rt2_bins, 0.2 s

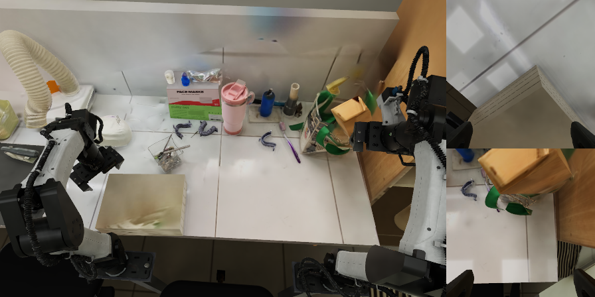R 278 -356 319, 47 0 -88, -2 -100 -2, 94. L 232 384 121, 0 6 -100, 80 -60 -4, 94. Camera -123 -6 884, 53 3 -85, 6 -100 0

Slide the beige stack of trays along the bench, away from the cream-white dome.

0 128 128 128 128 128 128 0 129 128 127 124 135 65 0
